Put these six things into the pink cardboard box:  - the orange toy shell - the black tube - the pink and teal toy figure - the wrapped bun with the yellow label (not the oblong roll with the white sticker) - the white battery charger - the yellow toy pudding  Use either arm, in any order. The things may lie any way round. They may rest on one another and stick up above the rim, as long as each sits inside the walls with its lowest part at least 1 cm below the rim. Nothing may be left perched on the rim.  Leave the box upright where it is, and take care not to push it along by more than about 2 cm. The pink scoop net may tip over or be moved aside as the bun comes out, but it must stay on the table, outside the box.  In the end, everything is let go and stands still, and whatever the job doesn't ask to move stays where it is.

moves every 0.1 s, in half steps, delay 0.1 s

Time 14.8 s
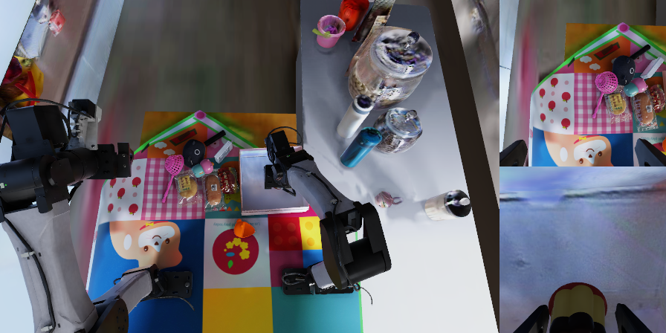C571 R527718314504599516600496503059 L426647309501587549600497504092

R498430500
R498384500
R496342501506502501500
R480340466511506502500
R466358424508510500500
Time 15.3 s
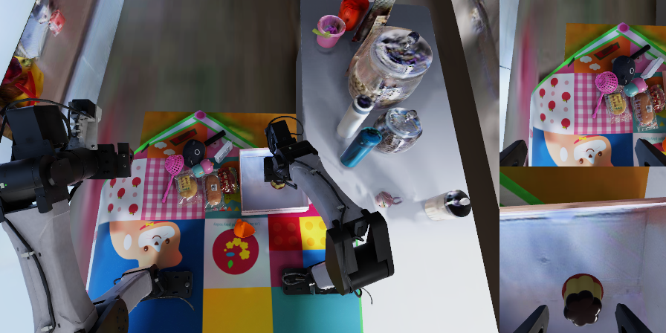C571 R526705318502598520600497503059 L426647309501587549600497504092

R456414393503512497500
R457450395503514495500
R465474405505518495500
R485488427503520495500
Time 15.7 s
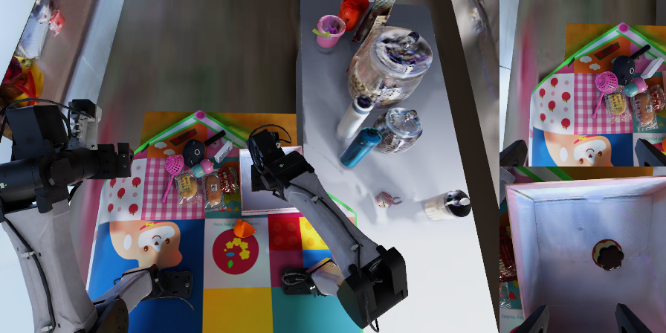C571 R516692306501597525600498503059 L426647309501587549600497504092

R488490431505520495500
R482488432509522496500
R473488420511520495500
R483486436510518498500
